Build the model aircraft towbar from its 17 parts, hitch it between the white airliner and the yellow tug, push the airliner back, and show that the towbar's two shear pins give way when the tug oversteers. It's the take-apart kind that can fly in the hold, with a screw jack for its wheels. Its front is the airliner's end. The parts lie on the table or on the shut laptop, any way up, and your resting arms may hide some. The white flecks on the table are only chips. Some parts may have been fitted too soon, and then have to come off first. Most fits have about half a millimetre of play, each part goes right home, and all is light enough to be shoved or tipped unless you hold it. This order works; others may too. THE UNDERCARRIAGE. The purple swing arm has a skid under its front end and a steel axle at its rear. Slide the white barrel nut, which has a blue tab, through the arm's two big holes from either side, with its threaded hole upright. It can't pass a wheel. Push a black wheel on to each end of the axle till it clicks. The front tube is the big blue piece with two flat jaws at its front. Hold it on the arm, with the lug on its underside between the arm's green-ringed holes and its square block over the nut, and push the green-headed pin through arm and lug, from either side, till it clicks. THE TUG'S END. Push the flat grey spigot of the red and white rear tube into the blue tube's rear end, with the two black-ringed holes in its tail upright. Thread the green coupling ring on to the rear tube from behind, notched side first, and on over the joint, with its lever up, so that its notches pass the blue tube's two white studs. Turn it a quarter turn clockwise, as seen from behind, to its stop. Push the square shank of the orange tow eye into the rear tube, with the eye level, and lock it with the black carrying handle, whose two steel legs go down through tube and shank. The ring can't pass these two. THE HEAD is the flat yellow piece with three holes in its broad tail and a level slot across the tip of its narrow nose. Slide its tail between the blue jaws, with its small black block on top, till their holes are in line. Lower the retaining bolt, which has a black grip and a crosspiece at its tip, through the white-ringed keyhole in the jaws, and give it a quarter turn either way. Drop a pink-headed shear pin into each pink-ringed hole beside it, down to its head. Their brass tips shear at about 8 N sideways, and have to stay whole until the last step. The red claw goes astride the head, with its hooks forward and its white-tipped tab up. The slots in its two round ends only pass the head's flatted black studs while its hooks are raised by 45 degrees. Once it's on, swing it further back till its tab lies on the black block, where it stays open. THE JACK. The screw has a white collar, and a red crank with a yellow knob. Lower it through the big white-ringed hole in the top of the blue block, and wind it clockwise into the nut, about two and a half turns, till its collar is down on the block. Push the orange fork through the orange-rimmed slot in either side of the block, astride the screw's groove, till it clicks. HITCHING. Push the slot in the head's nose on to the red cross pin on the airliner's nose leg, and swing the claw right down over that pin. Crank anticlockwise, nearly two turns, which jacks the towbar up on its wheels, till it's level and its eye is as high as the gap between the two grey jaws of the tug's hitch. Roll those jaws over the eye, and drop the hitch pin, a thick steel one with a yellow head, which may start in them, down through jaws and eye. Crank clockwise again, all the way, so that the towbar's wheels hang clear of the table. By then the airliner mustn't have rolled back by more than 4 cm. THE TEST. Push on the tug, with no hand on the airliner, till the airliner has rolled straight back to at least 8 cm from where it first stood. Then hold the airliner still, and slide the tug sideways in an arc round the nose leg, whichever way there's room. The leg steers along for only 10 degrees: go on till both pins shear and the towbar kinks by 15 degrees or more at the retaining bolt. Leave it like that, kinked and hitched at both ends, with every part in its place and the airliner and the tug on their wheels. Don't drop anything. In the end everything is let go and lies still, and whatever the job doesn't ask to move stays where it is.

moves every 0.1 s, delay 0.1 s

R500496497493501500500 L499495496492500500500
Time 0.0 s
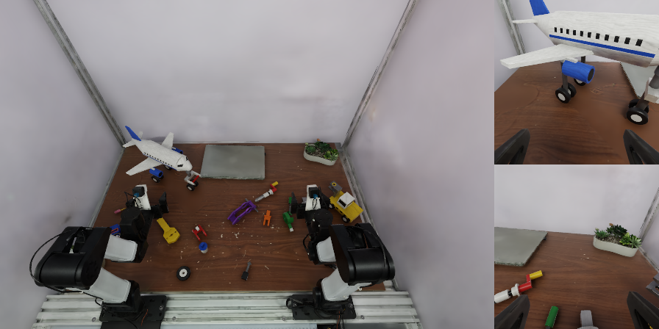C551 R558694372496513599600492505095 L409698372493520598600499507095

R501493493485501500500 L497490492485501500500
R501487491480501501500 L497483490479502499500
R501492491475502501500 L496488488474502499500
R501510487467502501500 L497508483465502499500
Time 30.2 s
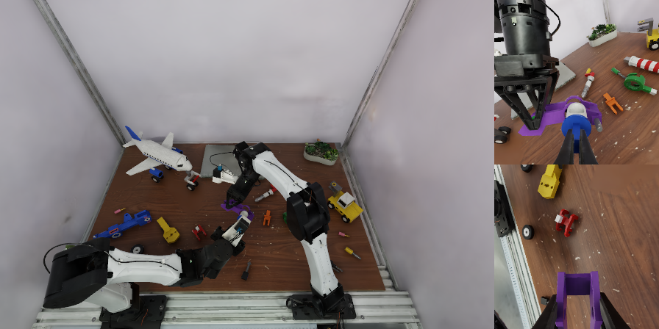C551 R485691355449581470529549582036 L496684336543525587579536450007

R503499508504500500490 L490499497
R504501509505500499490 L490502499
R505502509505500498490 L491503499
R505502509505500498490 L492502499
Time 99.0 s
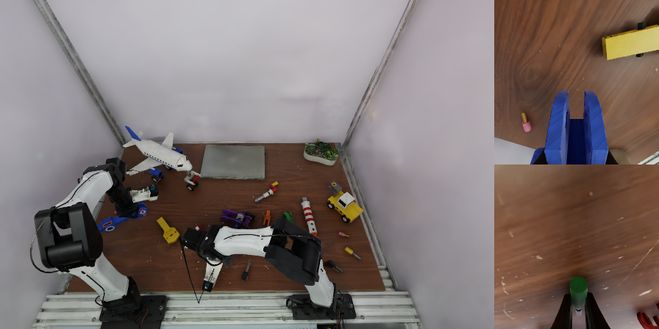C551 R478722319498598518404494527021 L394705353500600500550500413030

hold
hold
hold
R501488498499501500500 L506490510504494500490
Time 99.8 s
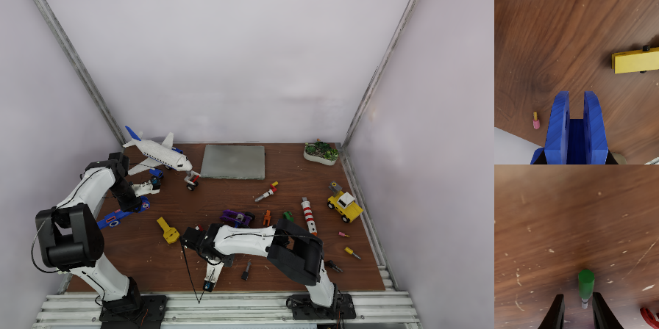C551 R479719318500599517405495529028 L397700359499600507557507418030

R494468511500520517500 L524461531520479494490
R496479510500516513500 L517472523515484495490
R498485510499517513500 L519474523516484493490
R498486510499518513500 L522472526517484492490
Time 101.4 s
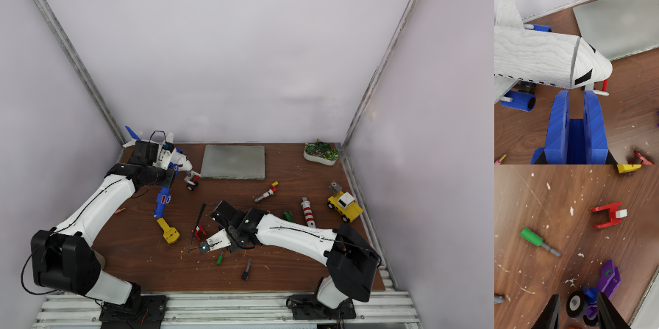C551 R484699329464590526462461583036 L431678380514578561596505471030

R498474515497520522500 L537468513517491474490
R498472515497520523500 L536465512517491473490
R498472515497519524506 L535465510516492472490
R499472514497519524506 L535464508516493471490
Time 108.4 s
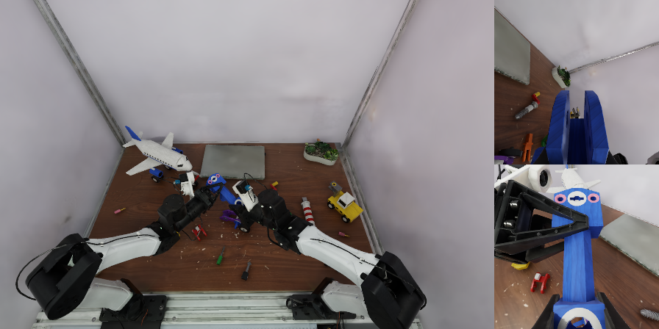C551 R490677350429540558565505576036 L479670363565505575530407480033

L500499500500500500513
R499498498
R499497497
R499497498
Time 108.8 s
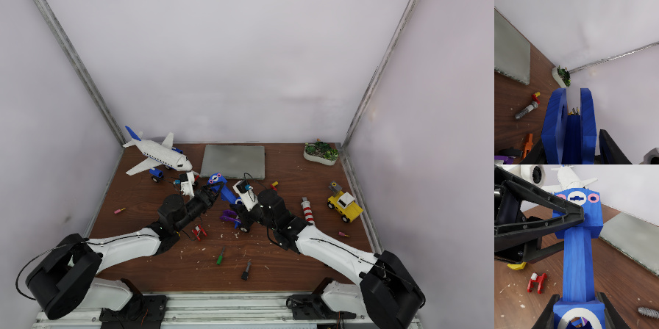C551 R491677351430541559566505575036 L479669363565505575529407480046

R499498498 L490505490499499502500
R499498498 L480510480497497505500
R499499498500498500490 L483522470495497512500
R500500497500498499490 L492533467493496518500
R500501497 L500537474493497519500
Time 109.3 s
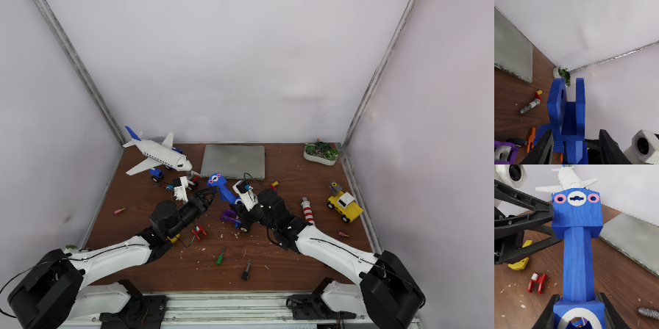C551 R490677351430540559566505575036 L476669354564507576533408480046

R501512500500495491490 L503544474493497523500
R501522503501492484490 L502547474493496527500
R500520504501492485490 L499539481495496522500
R499522506501490483490 L497539480496497523500
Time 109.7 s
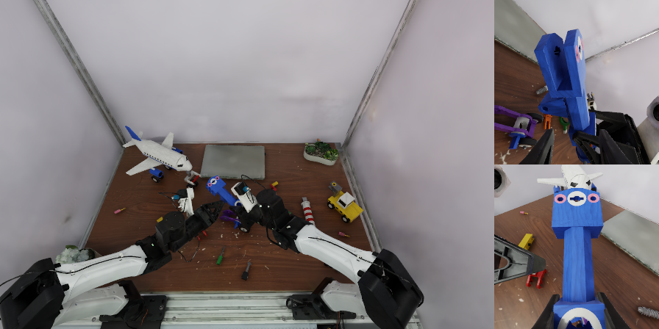C551 R490680350431545556563500578036 L480676345564519574547413482046

R500521506501489482490 L495540481496497525500
R499524507501487481490 L498544475495499528500
R500528506501485480490 L498546474495500529500
R500529506501484480490 L494546479495499530500
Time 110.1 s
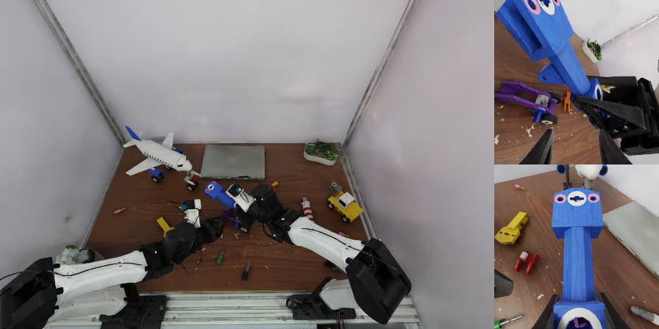C551 R490687353434556550555490583036 L482685337560534572563424484046

R500528507501484482490 L493546482496498530500
R500532505500487486490 L491546482496498531494
R502537503499491490490 L488545481498499532494
R502529500498494494490 L484540482500499532495
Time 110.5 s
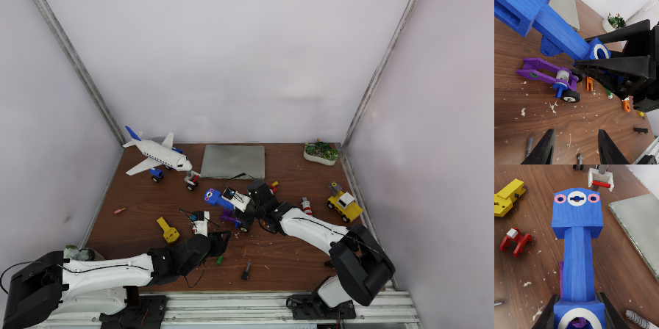C551 R490696355438565543542481589036 L483696329552551569579441484043

R502517499499496497490 L482537483501499532500
R501508499499497499490 L479533483504499532500
R501506499 L477530484505499531500
R502507498 L475526483509498529500
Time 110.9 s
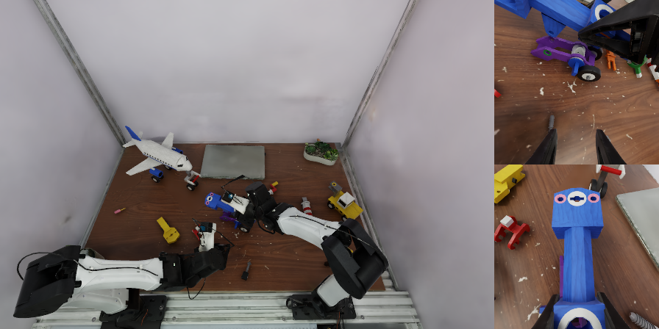C551 R490700355439567542539480590036 L481706321538563567592467479040

R502507498 L475522485511497526500
R502507498 L477517489511496521500
R501507498 L480512493510496516500
R501505498 L484508495510496512500
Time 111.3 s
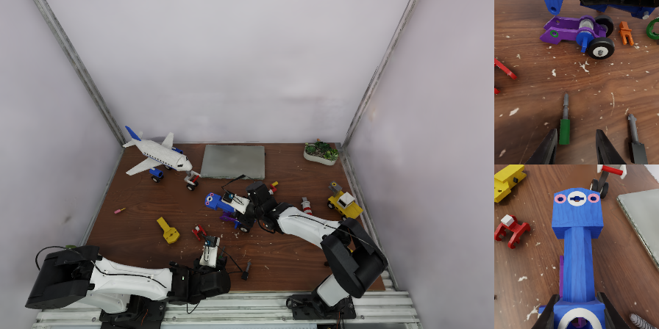C551 R490701355438568540538480590036 L479711315529564571596484475040

R501503498 L487507495509497510500
L488506496508498509500
L488505497507498508500
L488505497507498508500
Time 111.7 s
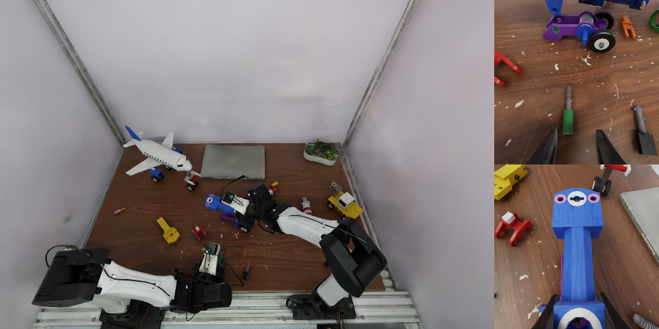C551 R490702355438568539537481591036 L478713311527561574596490473040

L488507497507498508500
L488507498507498509500
L488505501506498508500
L489503503505497507500
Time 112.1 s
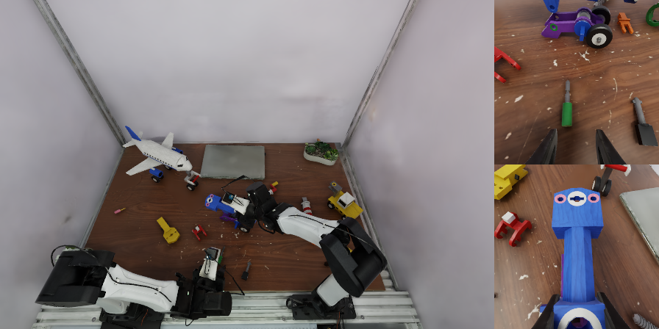C551 R490702355438568539537481591036 L478714309527560575596494471040

L489502505505497506500
L490502505504498506500
L490503504504498506500
L489503504504498507500
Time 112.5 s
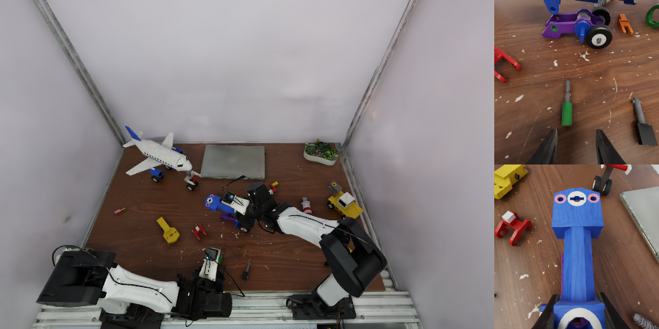C551 R490702355438568539537481591036 L478714309527559576596493472040

L490503504504498506500
L493502502503499504500
L497500501
hold
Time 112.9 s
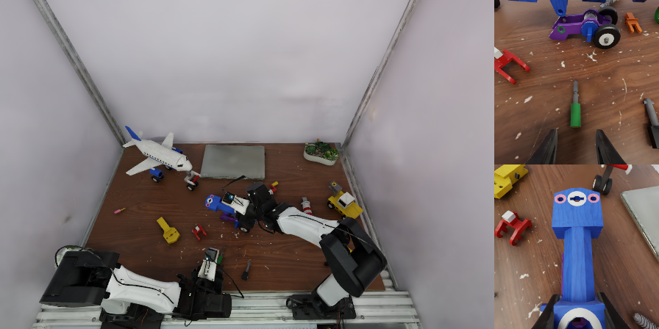C551 R490702355439568539537481591036 L475714310523558578596499473040

hold
hold
hold
L507506505501500497500
L512510510502501495500
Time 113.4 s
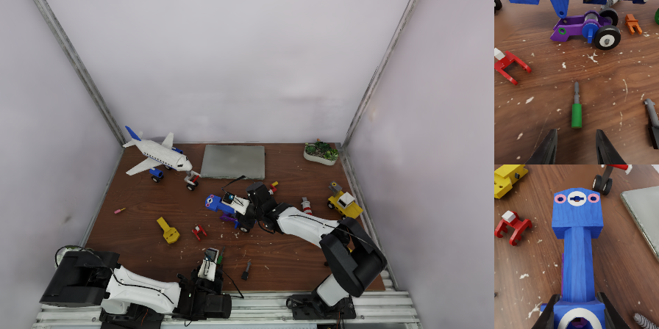C551 R490702355439568539537481591036 L475714310522557579596499473040

L512509510502501494500
L508510512502501496500
L506508511502501497500
L504510510
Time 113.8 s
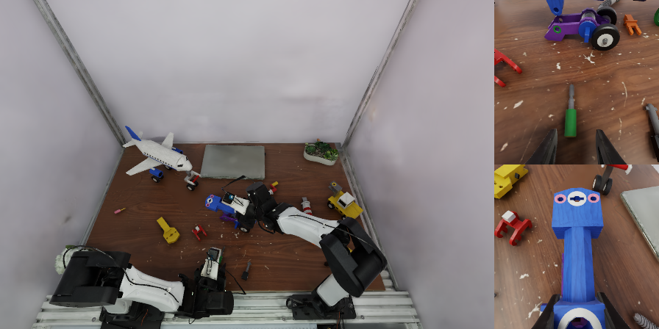C551 R490702355439568539537481591036 L478718313524555580596496473040

L502509508
L501507507501501500500
L498507506501501501500
L496508506500500503500
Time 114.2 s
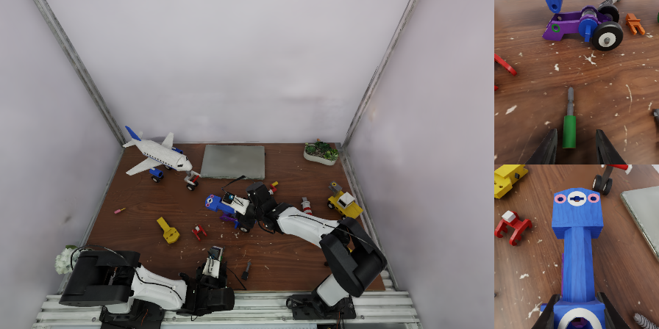C551 R490702355439568539537481591036 L478720314524554580596496473040

L495509506500500503500
L496508505
L497505504
L498504502
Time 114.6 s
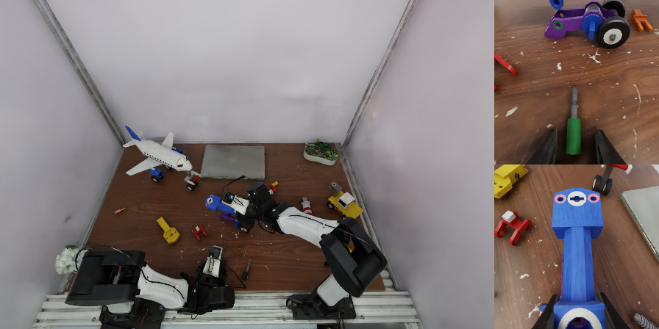C551 R490702355439568539537481591036 L477722315523554581596499474040

L498503502
L498503502
L498503502
L498503501
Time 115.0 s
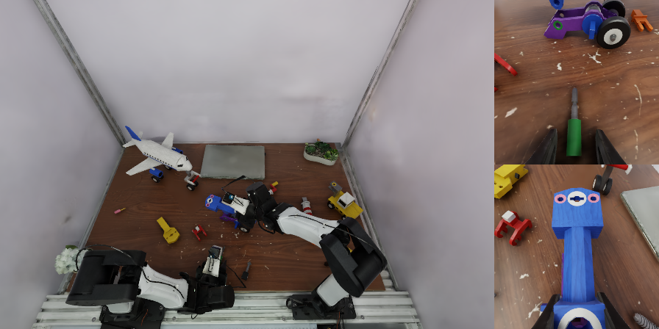C551 R490702355439568539537481591036 L477722316523554581596499474040

L499502500499501501461
L500501499499501501461
L500501499499501501484
L500501499498500500489
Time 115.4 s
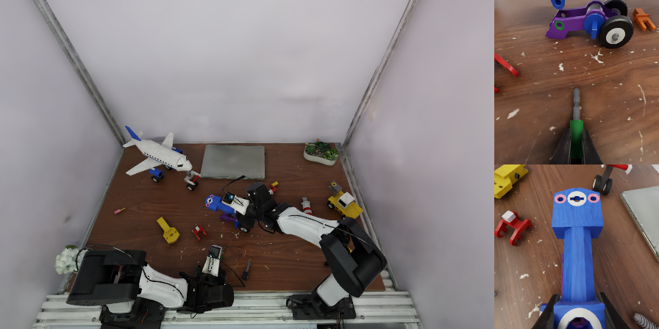C551 R490702355439568539537481591036 L477723316523554581596500473012

L500501499498500500489
L500501499498500500489
hold
hold
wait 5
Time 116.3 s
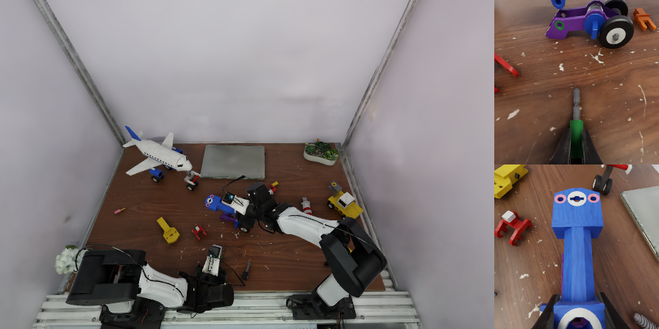C551 R490702355439568539537481591036 L477723316522554581596500473012

hold
hold
L501487500500502502490
L501473501500503504490
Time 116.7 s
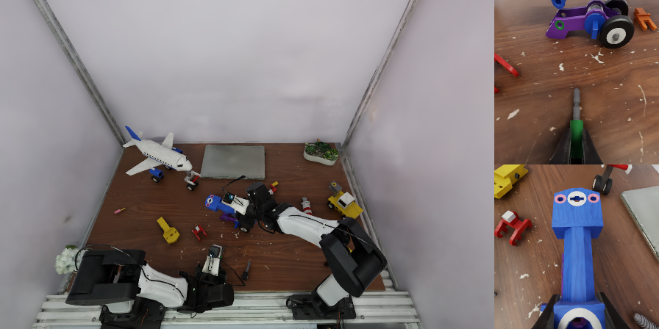C551 R490702355439568539537481591036 L477722316522555580596500473012

L503469516502503504490
L505470532506502504490
L504478541509502505490
L507483532509504504490
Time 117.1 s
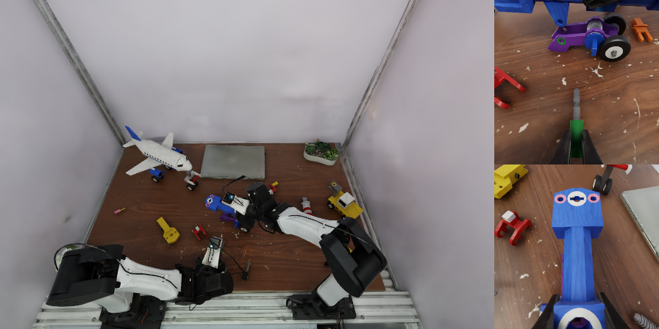C551 R490702355439568539537481591036 L476716323520558579596503473012

L506483528509503502490
L502485525508502502490
L497486526508499502490
L497487522508499502490
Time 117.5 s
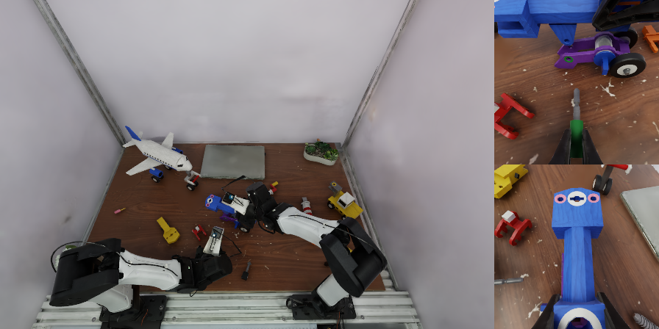C551 R490702355439568539537481591036 L475715330519557580596507471012

L498488519508499501490
L499489516507499500490
L498490515507499500490
L497491514507499500490
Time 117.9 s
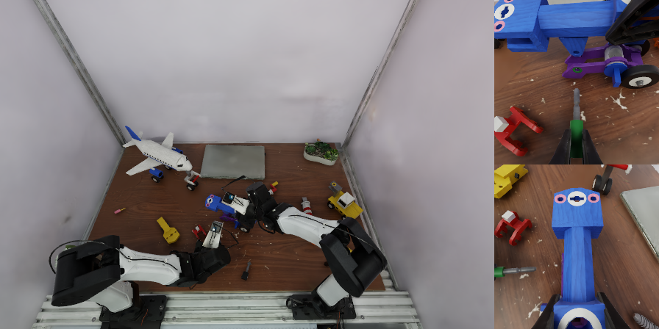C551 R490702355439568539537481591036 L474714334518556581595510472012

L497492513507498501490
L497492513507498501490
L498492512506498500490
L499492510506498500490
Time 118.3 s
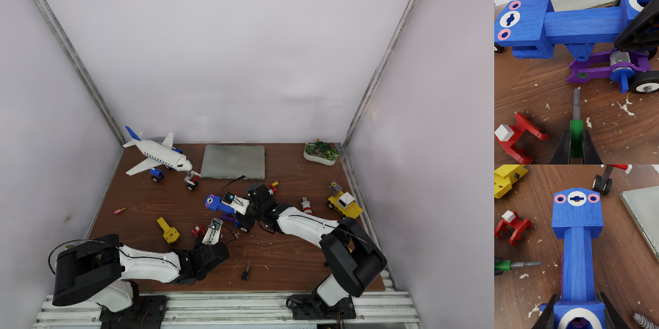C551 R490702355439568539537481591036 L473713337516556581595512472012

L500493507506498500490
L501493506506499499490
L501493506506499499490
L500493506505498499490
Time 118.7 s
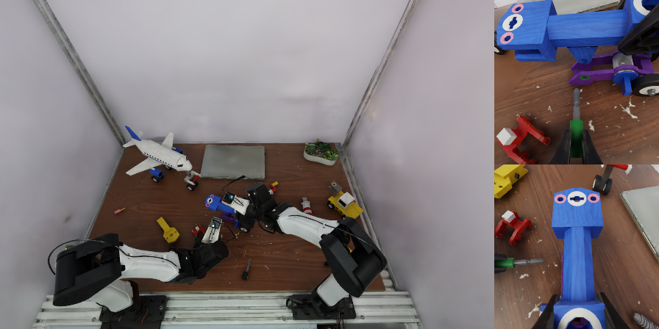C551 R490702355439568539537481591036 L473713337516555582595513472012

L499495505505498500490
L497497504504498500490
L497498503503498501490
L497499502
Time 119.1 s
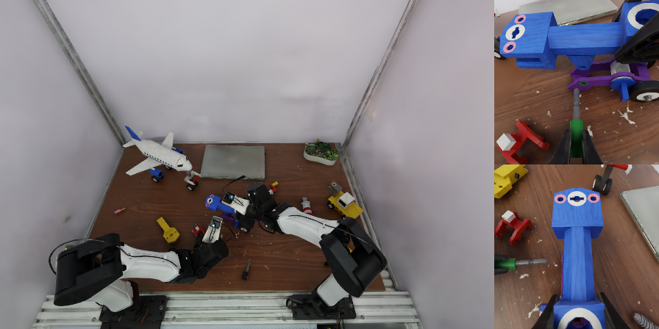C551 R490702355439568539537481591036 L473712338517552584596513473012

L498499501
hold
hold
hold
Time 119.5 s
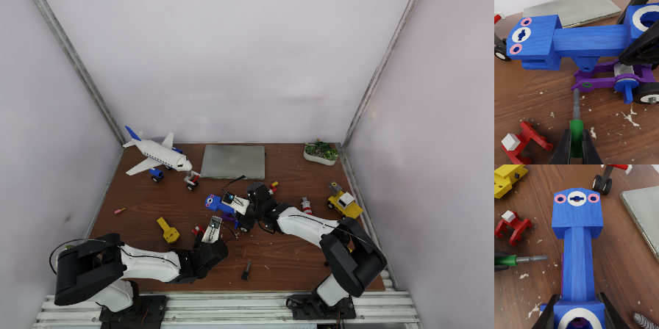C551 R490702355439568539537481591036 L473712339515551585596513474012

hold
R500502500
R500505500499500501490
R500507500
R499508501
R498507501
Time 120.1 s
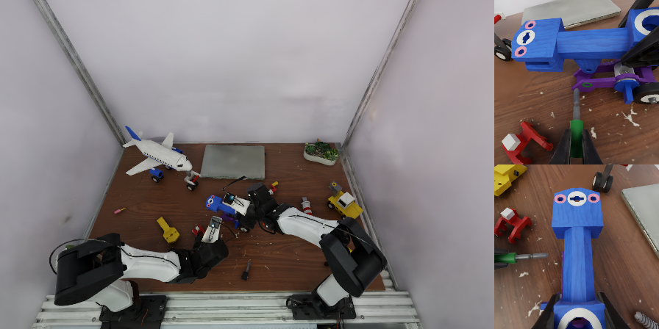C551 R491703355439569539537482591036 L473712339515551585596514474012

R497508501
R498509501
R498509500
R498509500
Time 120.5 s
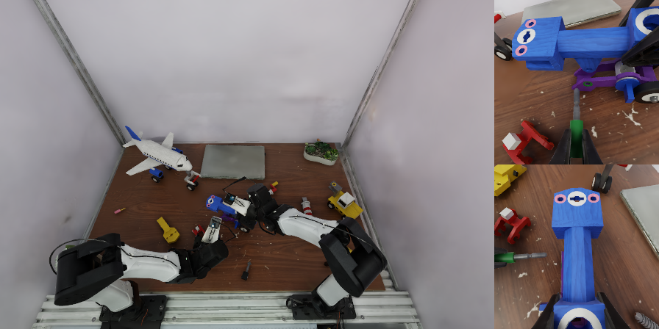C551 R491703355438568540538481591036 L472712339515551584596514474012

R498508500
R496508499 L502499500
R495508497
R495508496
R496508496
